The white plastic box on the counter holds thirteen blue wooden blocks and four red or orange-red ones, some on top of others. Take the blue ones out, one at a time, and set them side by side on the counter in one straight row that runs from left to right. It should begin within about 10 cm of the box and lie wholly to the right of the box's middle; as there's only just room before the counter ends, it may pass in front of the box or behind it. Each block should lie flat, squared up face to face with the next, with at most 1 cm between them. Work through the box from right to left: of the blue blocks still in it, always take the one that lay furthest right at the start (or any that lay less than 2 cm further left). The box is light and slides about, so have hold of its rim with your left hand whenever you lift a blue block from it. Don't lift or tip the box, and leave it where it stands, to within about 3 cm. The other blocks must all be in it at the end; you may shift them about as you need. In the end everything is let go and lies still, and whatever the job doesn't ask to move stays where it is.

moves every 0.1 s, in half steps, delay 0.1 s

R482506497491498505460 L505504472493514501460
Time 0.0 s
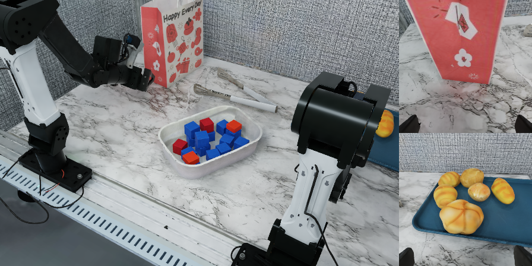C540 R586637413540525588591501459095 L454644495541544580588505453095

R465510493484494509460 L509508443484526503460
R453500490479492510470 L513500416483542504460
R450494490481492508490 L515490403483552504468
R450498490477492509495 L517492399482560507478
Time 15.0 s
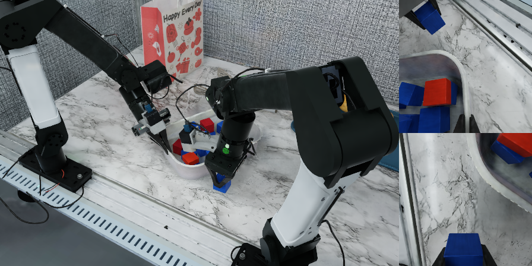C540 R513648385483598505547503588030 L484651411551561439415524453006

R496498519513502502490
R496492519510502502490
R497490518510502502490
R497490518510502502490
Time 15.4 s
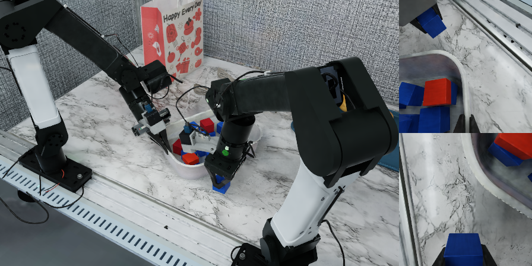C540 R513649386483598506548503588030 L484651411551561439415524453006

R496490517510500502490
R497490515510500502490
R499490511507500502490
R498492507
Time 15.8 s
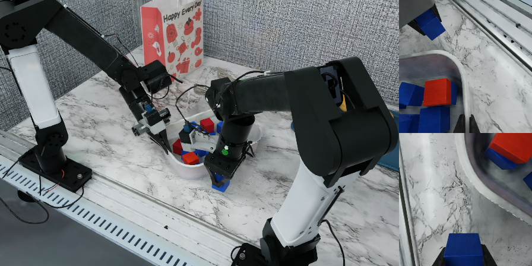C540 R513649387483598508548501588030 L484651411551561439415524453006

R498492504
R498492504
R500494503
hold
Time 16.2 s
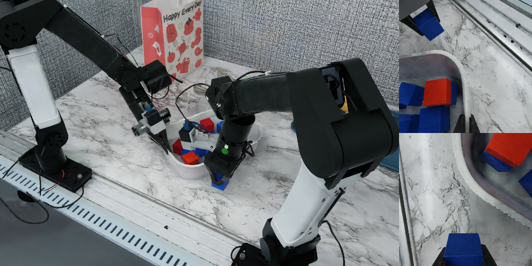C540 R512648388482598510548500588030 L484651411551561439415524453006

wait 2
R494516505503500500490
R489534509504500502490
R487550506
R487564500
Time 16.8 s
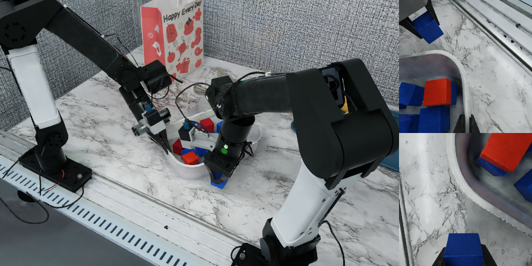C540 R512650389481597513548498588030 L484651411551561439415524453006

R489558496496500498490
R492548499
R496536498496502498490
R498534494
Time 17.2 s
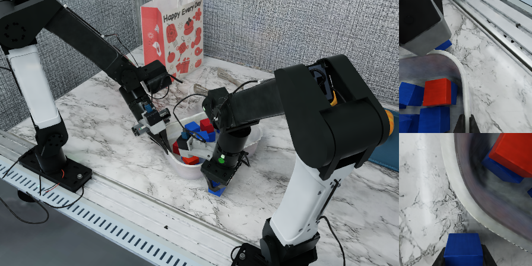C540 R511656390481597513548498588030 L484651411551561439415524453006

R499528490495500497490
R500524487495500497490
R502522487495500497490
R502520487493500498490
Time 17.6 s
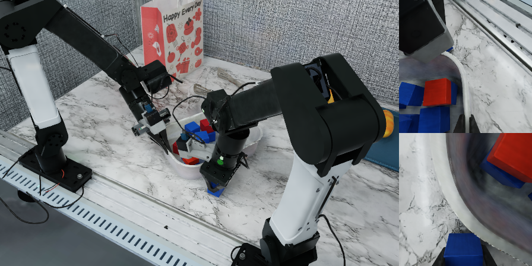C540 R510657390481597513548497587030 L484651411551561439415524453006

R503520485493500498490
R503520485493500498490
R502518487493500498490
R499510493
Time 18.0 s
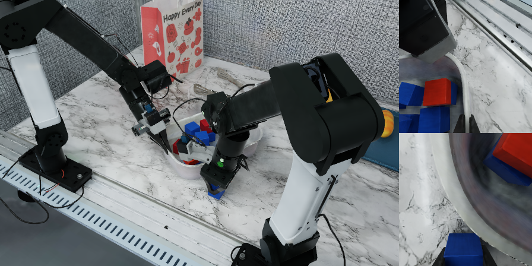C540 R511659389482598511548499587030 L484651411551561439415524453006

R497504497
R497502497
R499504498
hold
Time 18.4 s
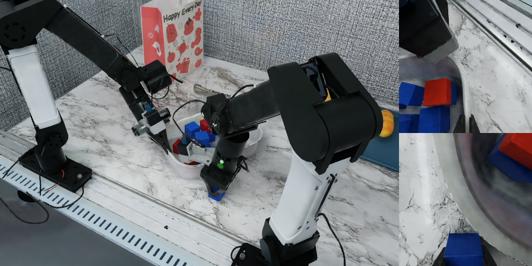C540 R511659389482598511549499587030 L484651411551561439415524453006

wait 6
R499502498500500500515
R499502498499500498515
R499502498499500498512
hold
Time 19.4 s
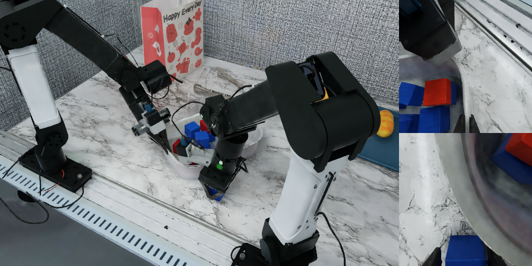C540 R510661388483598509548500588044 L484651411551561439415524453006

R503494503
R501494502
R506472492497500500500
R513450481492500496500
R510410487495504497500
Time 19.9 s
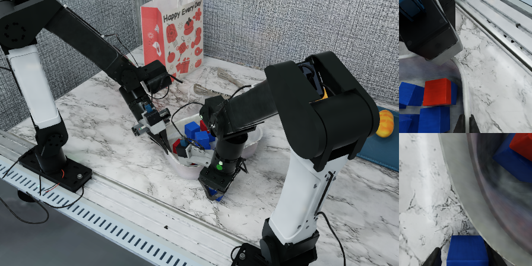C540 R511659387484598508548501588044 L484651411551561439415524453006

R505378496500506497500
R515364521506534500500
R534366537506560500500
R568416550500582500500
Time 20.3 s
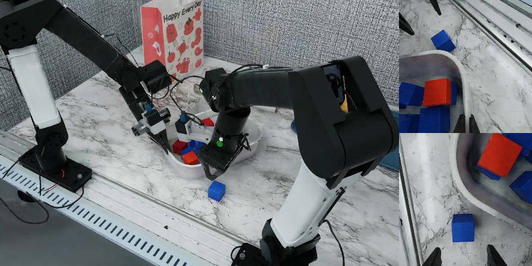C540 R511639391483597514558498582044 L484651411551561439415524453006

R594462559496594498500
R606496560493600498500
R600506565493600498500
R586504579499598498500
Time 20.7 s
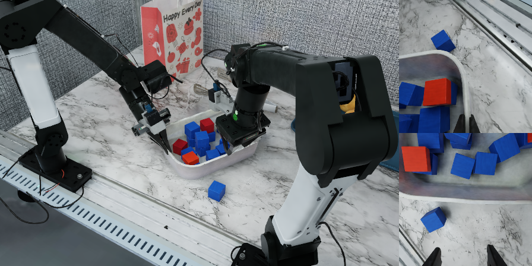C540 R525636401492598518590500544044 L484651411551561439415524453006

R579500590502600499500
R548498606503600497500
R522498615505600496500
R475494610506596498500
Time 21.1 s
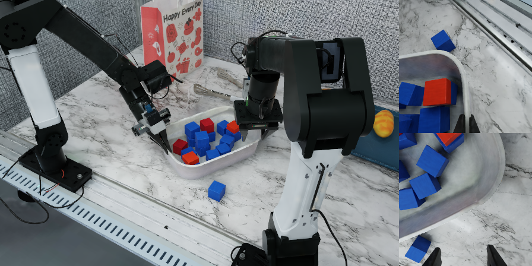C540 R534637416501598517600500497044 L484651411551561440415524453006

R441494594504592499500
R432492571506574500500
R440492556506558500500
R475510526503540497500
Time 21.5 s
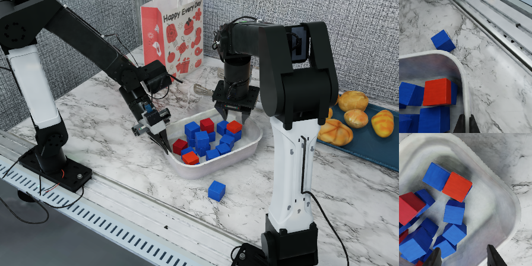C540 R521637431505598520593502464044 L484651411551561440415524453006

R499524511502526496500
R514534501499516493500
R514536498499510493500
R511526504499506493500
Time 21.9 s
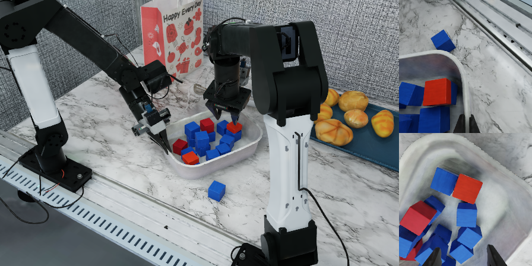C540 R520640430507598518589502454044 L484651411551561440415524453006

R511518507500504494500
R511512509500502494500
R509510508500502494500
R510510505500502494500
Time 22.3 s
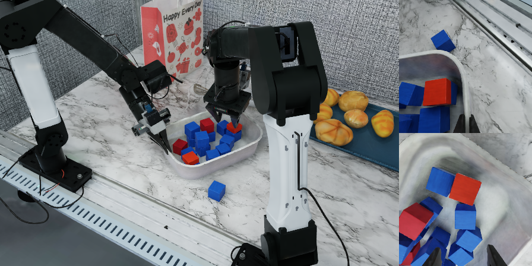C540 R520641431507598518588502453044 L484651411551561440415524453006

R511508507500502494500
R510506505
R508506504
R505502503
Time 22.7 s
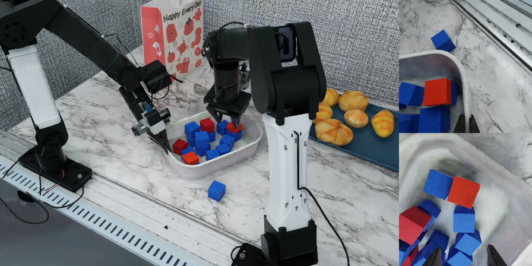C540 R521642431509598518588500453044 L484651411551561440415524453006

hold
hold
hold
hold
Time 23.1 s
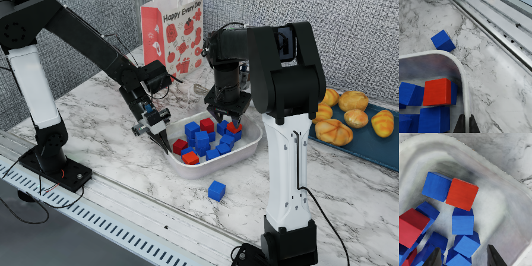C540 R521642431510598518588500453044 L484651411551561440415524453006

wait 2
R497524505503500500500
R495550512504502502500
R496572508
R497578503500500500500
R498556504
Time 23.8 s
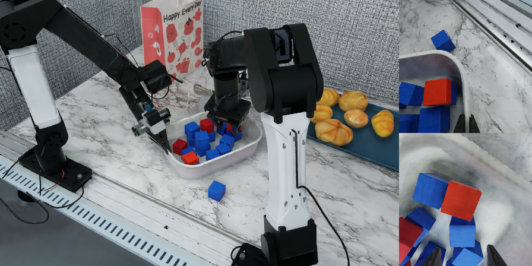C540 R522652431511598516588499452044 L484651411551561440415524453006

R495534510
R496518511
R496516508
R498518501
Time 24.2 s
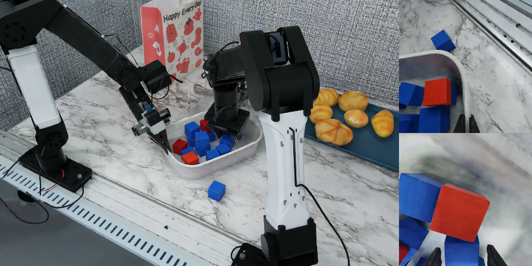C540 R521656432510598518588500452044 L484651411551561440415524453006

R499518498497500500500
R499514496
R497508497
hold
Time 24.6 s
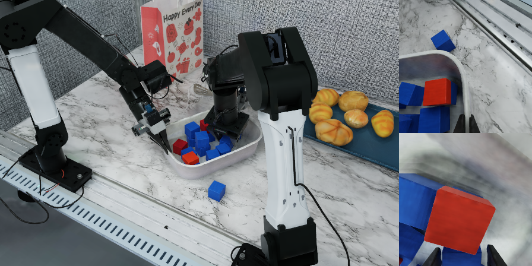C540 R521658432510598517588499452044 L484651411551561440415524453006

hold
hold
R497498500501500502472
R499500498501500502472
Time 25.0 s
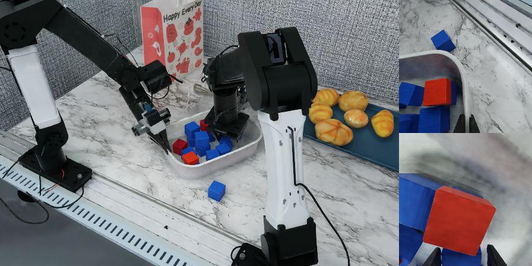C540 R521658432510598517588499452031 L484651411551561440415524453006

R499500498501500502485
R499500498500500500486
R499500498500500500486
R499500498500500500486
R500490494
R501480489496500498490
R504460486
R503440485494500500490
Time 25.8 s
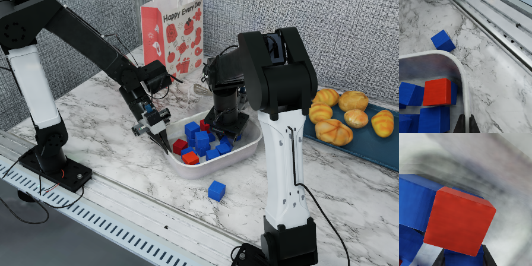C540 R521658431511598517588499452030 L484651411551561440415524453006

R499408496500500500490
R492378509508498504490
R491374486512474505490
R492384454510450505490
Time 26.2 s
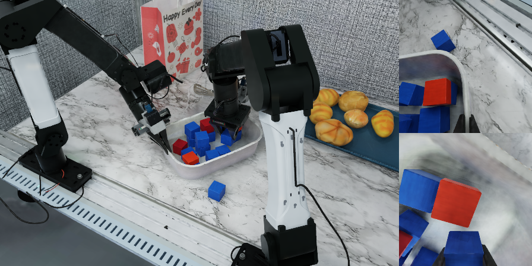C540 R521647432510598518588499453030 L484651411551561440415524453006

R495424417503424503490
R495460402497408500490
R493486401496398498490
R487490414499394498490
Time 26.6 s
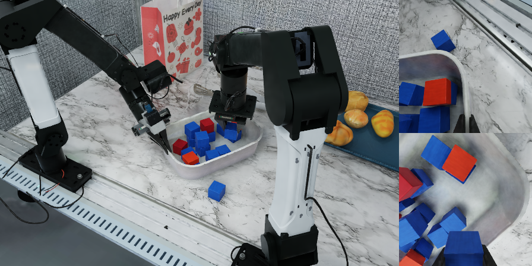C540 R522640416503598518599499486030 L484651411551561440415524453006

R483486428504392502490
R483482433507392505490
R483486430507392505490
R483492428507390505490
